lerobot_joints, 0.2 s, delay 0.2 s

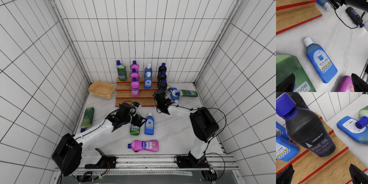R joints 31 105 65 6 41 53, 467 -150 152, 87 -24 -43, -43 -79 -44, 92. L joints -38 74 44 -11 21 -14, 251 37 159, 37 -70 -62, -62 -68 40, 91. Camera -120 54 889, 64 0 -76, 0 -100 -1
{"right_j1.pos": 31.4, "right_j2.pos": 105.3, "right_j3.pos": 64.7, "right_j4.pos": 6.0, "right_j5.pos": 41.5, "right_j6.pos": 53.0, "right_grip.pos": 100, "left_j1.pos": -38.0, "left_j2.pos": 73.5, "left_j3.pos": 44.0, "left_j4.pos": -11.4, "left_j5.pos": 20.6, "left_j6.pos": -14.1, "left_grip.pos": 99}

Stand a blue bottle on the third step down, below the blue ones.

{"right_j1.pos": 21.0, "right_j2.pos": 101.5, "right_j3.pos": 70.5, "right_j4.pos": -14.0, "right_j5.pos": 31.2, "right_j6.pos": 65.6, "right_grip.pos": 100, "left_j1.pos": -45.3, "left_j2.pos": 90.5, "left_j3.pos": 63.3, "left_j4.pos": -30.9, "left_j5.pos": 8.2, "left_j6.pos": -26.4, "left_grip.pos": 100}
